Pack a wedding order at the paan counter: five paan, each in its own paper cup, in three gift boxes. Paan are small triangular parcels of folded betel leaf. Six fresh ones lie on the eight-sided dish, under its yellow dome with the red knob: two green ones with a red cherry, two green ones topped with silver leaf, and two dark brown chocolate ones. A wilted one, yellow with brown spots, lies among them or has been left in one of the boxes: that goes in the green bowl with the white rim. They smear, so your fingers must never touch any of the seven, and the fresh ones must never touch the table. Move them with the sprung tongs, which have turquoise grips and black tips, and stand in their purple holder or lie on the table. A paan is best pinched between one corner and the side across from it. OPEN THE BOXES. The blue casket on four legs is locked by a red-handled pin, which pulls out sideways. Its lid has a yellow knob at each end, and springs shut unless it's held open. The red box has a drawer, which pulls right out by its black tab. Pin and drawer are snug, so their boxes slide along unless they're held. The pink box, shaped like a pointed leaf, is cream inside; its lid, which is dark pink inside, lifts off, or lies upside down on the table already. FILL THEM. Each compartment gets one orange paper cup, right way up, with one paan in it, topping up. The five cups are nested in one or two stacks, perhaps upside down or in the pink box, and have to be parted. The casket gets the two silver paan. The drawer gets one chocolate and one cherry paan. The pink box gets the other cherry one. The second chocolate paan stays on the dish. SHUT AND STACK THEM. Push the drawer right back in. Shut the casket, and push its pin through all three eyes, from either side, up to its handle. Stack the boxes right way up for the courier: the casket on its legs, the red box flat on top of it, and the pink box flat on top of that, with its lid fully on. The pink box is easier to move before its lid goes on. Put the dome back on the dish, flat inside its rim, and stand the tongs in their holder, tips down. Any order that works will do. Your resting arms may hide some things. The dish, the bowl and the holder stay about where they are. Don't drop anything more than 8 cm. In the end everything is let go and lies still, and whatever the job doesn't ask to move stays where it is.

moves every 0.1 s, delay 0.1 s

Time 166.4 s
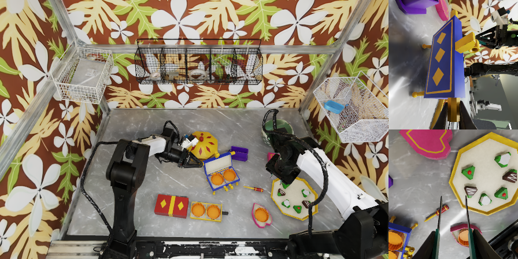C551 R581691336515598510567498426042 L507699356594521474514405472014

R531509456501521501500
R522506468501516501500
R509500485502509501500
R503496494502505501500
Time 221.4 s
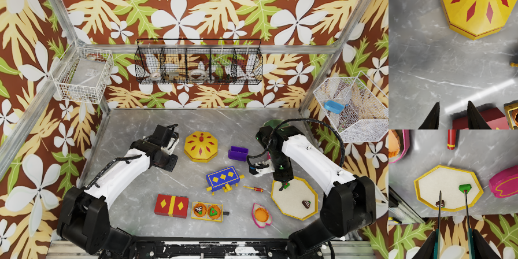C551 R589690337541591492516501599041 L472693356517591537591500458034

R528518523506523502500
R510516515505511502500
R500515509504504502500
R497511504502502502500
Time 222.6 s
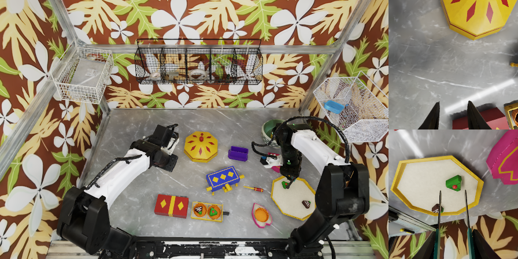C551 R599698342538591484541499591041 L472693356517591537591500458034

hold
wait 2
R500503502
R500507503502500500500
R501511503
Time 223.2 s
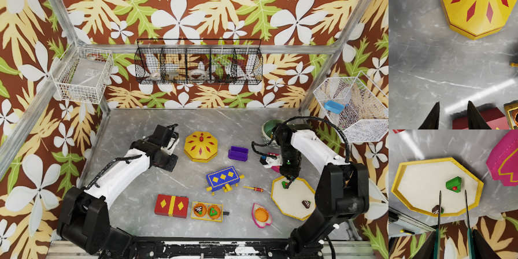C551 R598699342537591484541499591041 L472693356517591537591500458034

R501514501
R501513500
R501513499499500500500
R501509499
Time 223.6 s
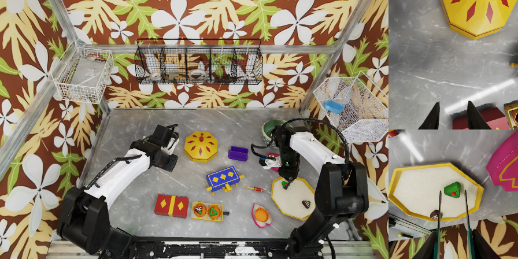C551 R598702342537592485541498591041 L472693356517591537591500458034

R501506499
R501503498
R501502498
R501502497499500500495
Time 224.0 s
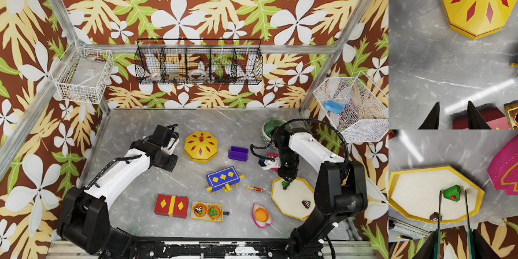C551 R598704343537592485541498591041 L472693356517591537591500458034

R501501498499500500495
R501501498499500500492
R501500499500500500492
R501500499500499500492
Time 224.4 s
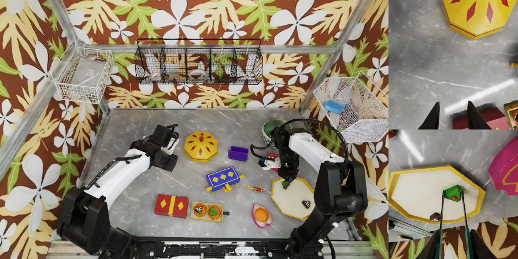C551 R599704342537592485542499591036 L472693356517591537591500458034

R501500499500499500492
R501500499500499500495
R500500499500500500495
R500494500501500500506
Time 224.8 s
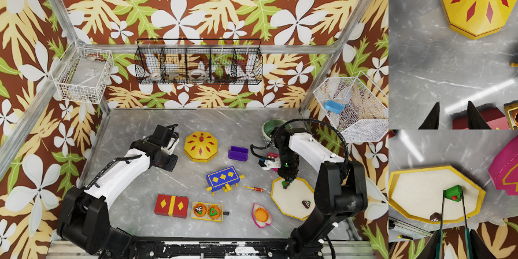C551 R599704342537592485542499591035 L472693356517591537591500458034

R500488501
R500485499
R500482498
R500478498500499500500
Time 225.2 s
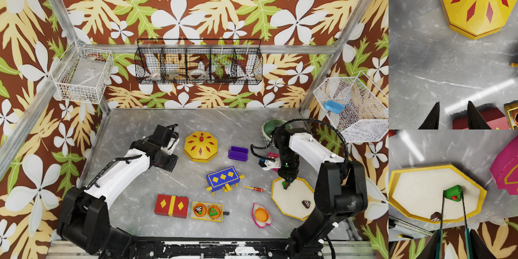C551 R599704342537591483542500591035 L472693356517591537591500458034

R500474500
R500469502
R500466502501498500500
R490466492501487500500
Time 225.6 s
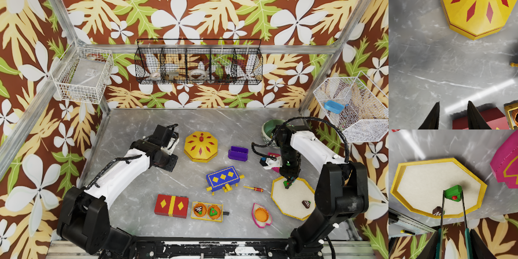C551 R599699341537591483541500591035 L472693356517591537591500458034

R480468481500475500500
R471471469500465500500
R466476462499458499500
R465483460499456499500
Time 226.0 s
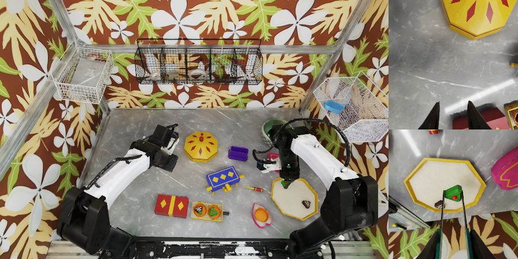C551 R592692336538592494519499598035 L472693356517591537591500458034

R465488461499455498500
R465493462500455498500
R464497463501455498500
R464504462501456498500
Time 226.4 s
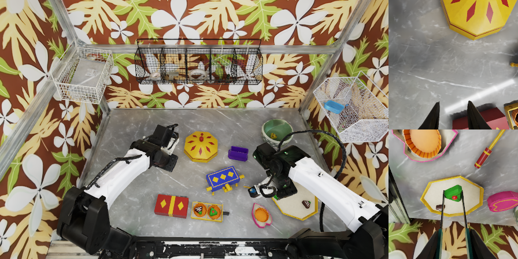C551 R579690323536592513470498595035 L472693356517591537591500458034

R464510463502456499500
R473511471501465499500
R480509480502475499500
R487502493503487500500
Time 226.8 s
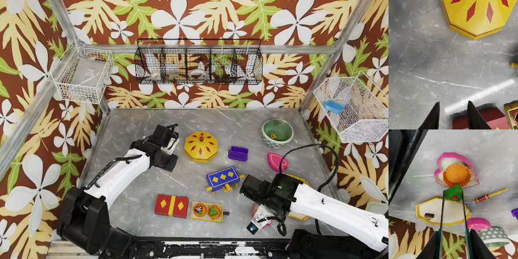C551 R568694309528592526431501572035 L472693356517591537591500458034

R492499500503494501500
R496496503503498501500
R497496504503499501500
R498496503503499501500
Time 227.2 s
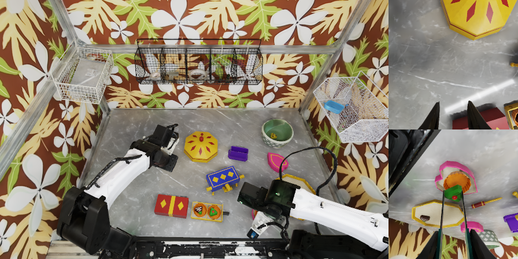C551 R566695308526592528426501567035 L472693356517591537591500458034

R498496503503499501500
R498496503
R498496502
R498497501
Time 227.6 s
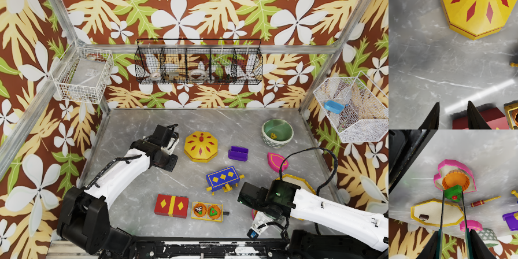C551 R566695308526592530425500566035 L472693356517591537591500458034

R498497501
R498498501
R499498501
R499498501
R499498501
R499498501
hold
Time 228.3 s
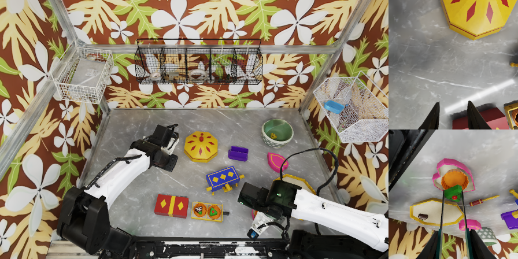C551 R566694308525592531425499566035 L472693356517591537591500458034

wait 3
R501504500
R502508501
R501508502
R502507501
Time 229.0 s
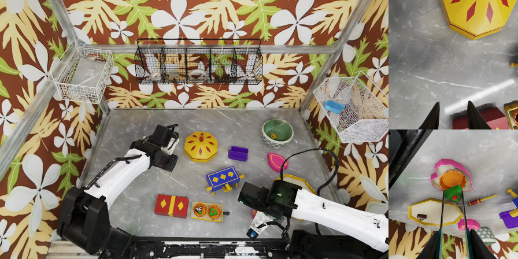C551 R565694309524592531425497566035 L472693356517591537591500458034

R502510500
R503512499
R503515499
R504515498
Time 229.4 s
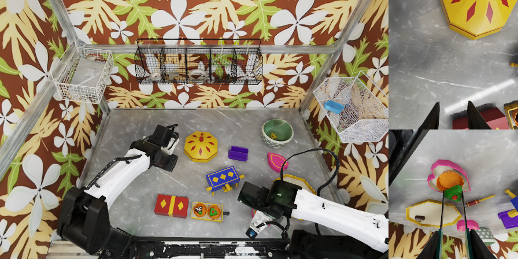C551 R565695310523592532425496566035 L472693356517591537591500458034

R504515498
R505516498498500497500
R505513498498500497500
R504510498
